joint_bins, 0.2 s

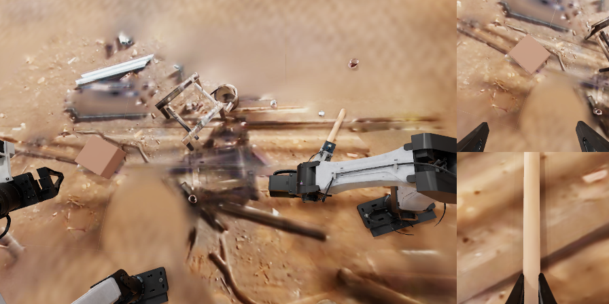R joints 67 98 53 -55 25 115, 156 -216 29, 33 -32 -89, -71 -70 -1, 16. L joints 12 76 97 -82 7 12, 281 439 310, 49 -2 -87, -2 -100 0, 94. Camera 3 -18 855, 35 3 -94, -28 -95 -14

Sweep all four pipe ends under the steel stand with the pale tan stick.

127 127 127 129 128 127 1 128 128 128 128 128 128 255
